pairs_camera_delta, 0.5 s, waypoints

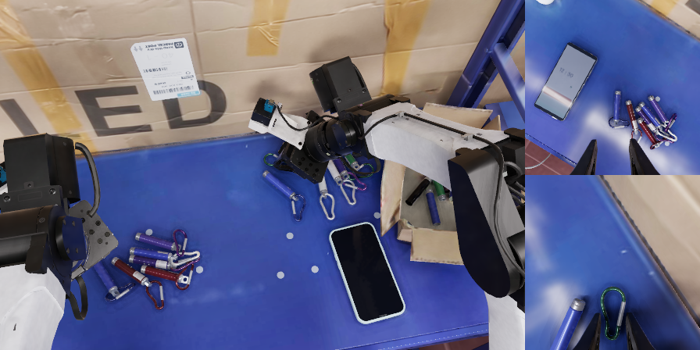R 35 -28 846, -55 20 81, 35 -82 45, 25. L -241 96 622, -27 18 95, 75 -57 32, 32. Camera 748, 0 -48 -88

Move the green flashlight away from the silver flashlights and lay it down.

R: position x=+26 y=-14 z=-84 rotation rx=+0.6 ry=+3.7 rz=+5.6 grip=+5 | L: position x=+0 y=+0 z=+0 rotation rx=-0.1 ry=-0.1 rz=+0.0 grip=+1
